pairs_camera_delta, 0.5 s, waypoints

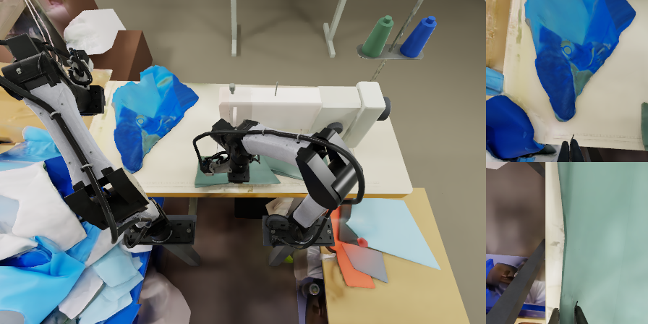R -24 57 855, -13 51 85, -5 -86 51, 10. L -381 -145 676, -6 -5 100, 100 -4 6, 0. Camera 1077, 1 -47 -88

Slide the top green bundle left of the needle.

R: position x=-93 y=-9 z=+0 rotation rx=+2.1 ry=-0.4 rz=+2.1 grip=-10 | L: position x=+5 y=-3 z=+5 rotation rx=-0.1 ry=+3.2 rz=+2.4
